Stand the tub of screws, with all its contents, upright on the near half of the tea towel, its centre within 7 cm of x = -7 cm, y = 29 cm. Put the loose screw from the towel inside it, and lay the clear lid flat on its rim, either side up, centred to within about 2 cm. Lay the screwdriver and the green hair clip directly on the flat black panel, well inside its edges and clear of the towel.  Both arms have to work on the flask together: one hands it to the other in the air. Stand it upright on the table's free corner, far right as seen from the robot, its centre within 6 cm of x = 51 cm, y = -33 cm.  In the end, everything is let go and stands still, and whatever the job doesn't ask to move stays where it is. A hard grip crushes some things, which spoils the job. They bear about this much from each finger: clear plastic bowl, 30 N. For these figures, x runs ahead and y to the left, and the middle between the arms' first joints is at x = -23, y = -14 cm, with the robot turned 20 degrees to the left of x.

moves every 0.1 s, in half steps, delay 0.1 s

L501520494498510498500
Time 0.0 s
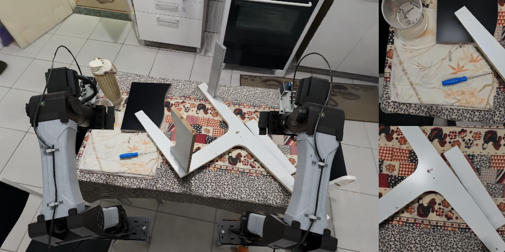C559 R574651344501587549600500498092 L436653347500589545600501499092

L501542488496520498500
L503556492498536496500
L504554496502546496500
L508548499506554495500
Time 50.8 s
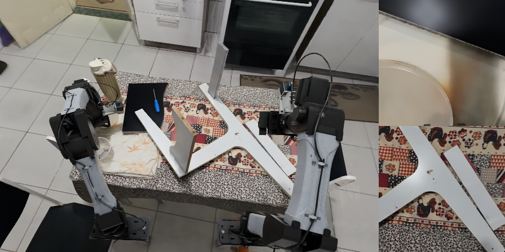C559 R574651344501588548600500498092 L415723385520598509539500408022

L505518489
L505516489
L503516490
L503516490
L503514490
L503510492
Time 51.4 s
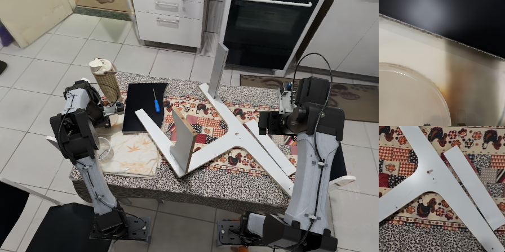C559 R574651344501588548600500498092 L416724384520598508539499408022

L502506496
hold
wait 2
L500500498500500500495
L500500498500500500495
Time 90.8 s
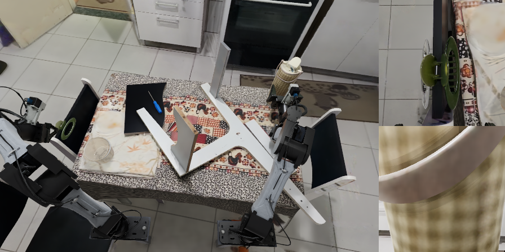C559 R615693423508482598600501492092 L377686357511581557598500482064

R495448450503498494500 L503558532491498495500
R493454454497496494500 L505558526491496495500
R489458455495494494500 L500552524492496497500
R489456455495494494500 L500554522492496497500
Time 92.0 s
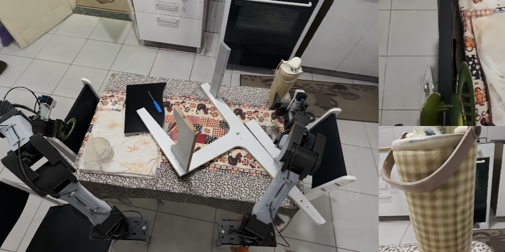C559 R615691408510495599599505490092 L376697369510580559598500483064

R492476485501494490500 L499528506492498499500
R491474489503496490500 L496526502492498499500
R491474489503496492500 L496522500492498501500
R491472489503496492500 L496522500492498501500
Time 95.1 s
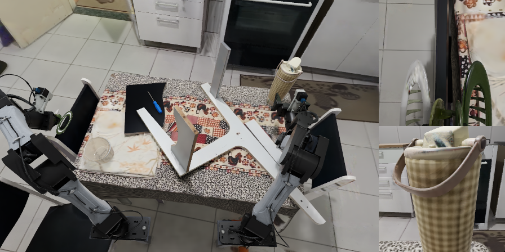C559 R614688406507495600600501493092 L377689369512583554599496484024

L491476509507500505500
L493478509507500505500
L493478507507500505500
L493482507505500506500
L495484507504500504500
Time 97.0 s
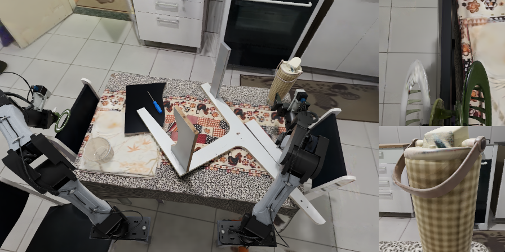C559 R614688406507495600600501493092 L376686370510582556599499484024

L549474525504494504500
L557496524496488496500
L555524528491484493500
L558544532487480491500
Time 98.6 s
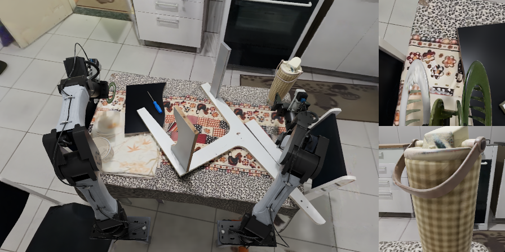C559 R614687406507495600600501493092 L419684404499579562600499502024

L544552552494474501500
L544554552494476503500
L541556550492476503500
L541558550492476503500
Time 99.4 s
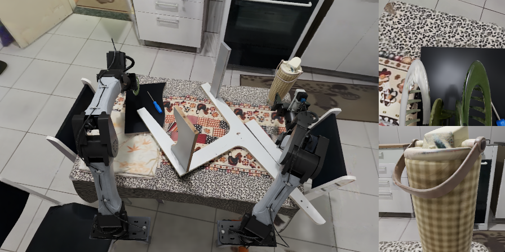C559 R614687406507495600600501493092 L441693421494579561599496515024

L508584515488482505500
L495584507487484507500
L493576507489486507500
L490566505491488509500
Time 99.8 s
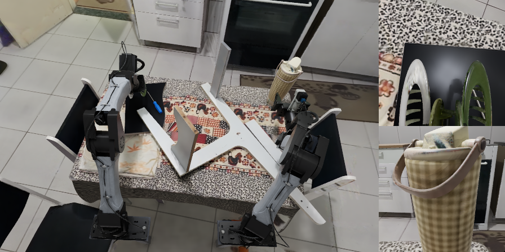C559 R614687406507495600600501493092 L446702424491582557598496520024

L491556507493492507500
L491550507495494509500
L489550507495494509500
L488550505495494507500
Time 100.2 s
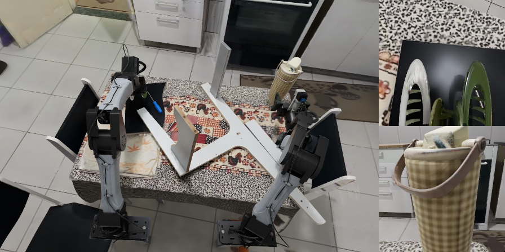C559 R614687406507495600600501493092 L446706426490582557597497522024

L488554503493494507500
L488554505493494507500
L488550503493494507500
L488542501495494507500
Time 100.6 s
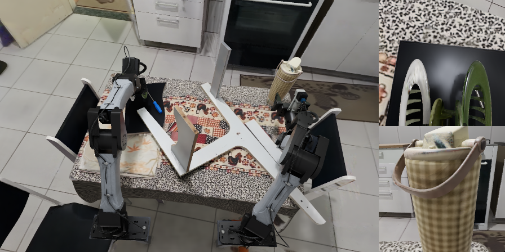C559 R614687406507495600600501493092 L446708426490582556597497523024

L488534501495496507500
L488534499495496509500
L488534497495496509500
L488534497495496507500
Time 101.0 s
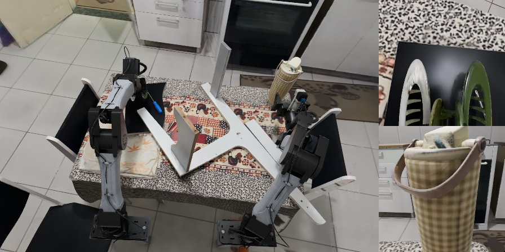C559 R614687406507495600600501493092 L446709427490582557597496523024

L489534495493496507500
L493528495494496505500
L496516496
L498502496
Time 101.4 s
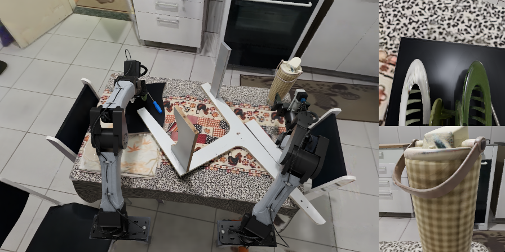C559 R614687406507495600600501493092 L444714427486583555597500525024

hold
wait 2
L504500498
hold
hold
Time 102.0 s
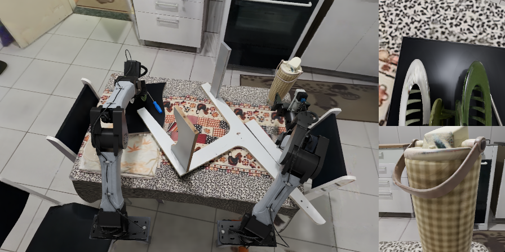C559 R614687406507495600600501493092 L444714427485583555597500525024

hold
hold
hold
L500496498500500500533
L500496498500500500533
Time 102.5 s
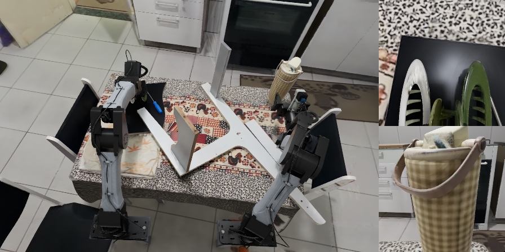C559 R614687406507495600600501493092 L444714427486583554597500525031

L500496500500502500518
L500494500
L500494500
L500494500
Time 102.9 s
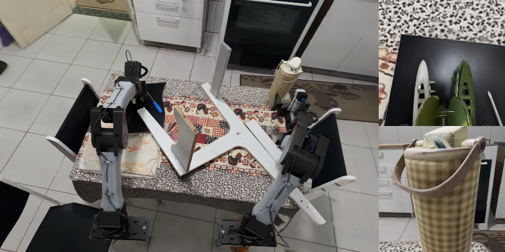C559 R614687406507495600600501493092 L444714427485583554597500525056

L505452485504500500500
L509408469508500499500
L513376452510500499500
L519358448514500499500
L514400458508500499500
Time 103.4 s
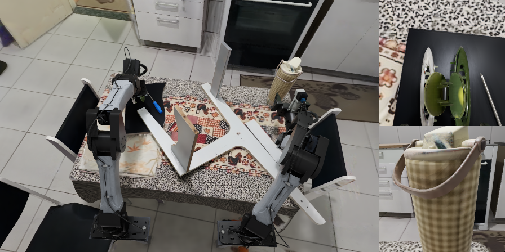C559 R614687406507495600600501493092 L445707422486583553597501525056

L509452471
L502496478494498501500
L502510476490498501500
L502500482494498501500
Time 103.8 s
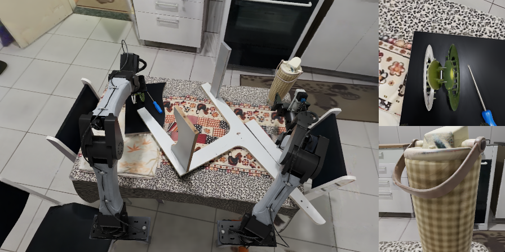C559 R614687406507495600600501493092 L448695416487582556597499524056

L503494490
L501492494
L500488496
L498488496
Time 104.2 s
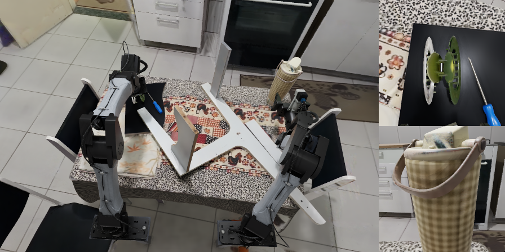C559 R614687406507495600600501493092 L448696414487583554597500524056

L498488496
L498488496
L498488496
L500490498
L500496498
hold
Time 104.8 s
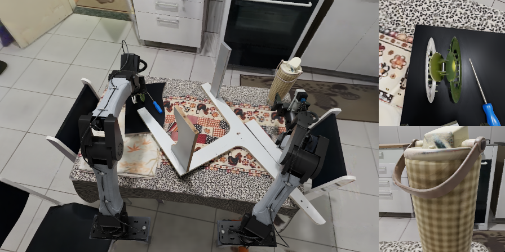C559 R614687406507495600600501493092 L448694414486583554597500525056

hold
hold
hold
hold
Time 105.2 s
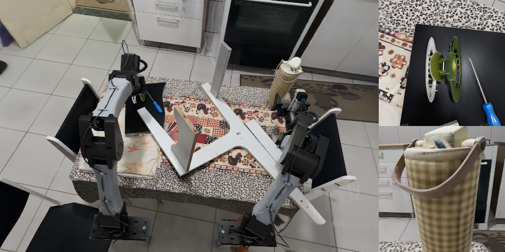C559 R614687406507495600600501493092 L448694414486583554597500525056

hold
hold
hold
hold
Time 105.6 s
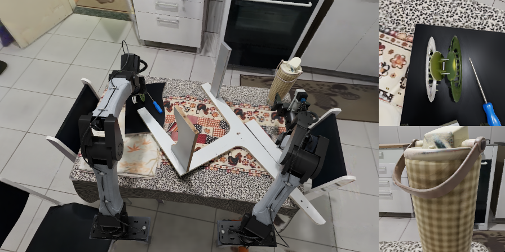C559 R614687406507495600600501493092 L448694414486583554597500525056

hold
hold
hold
hold
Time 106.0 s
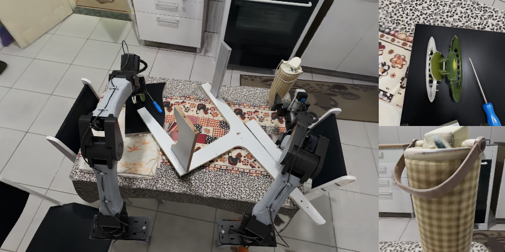C559 R614687406507495600600501493092 L448694414486583554597500525056

done
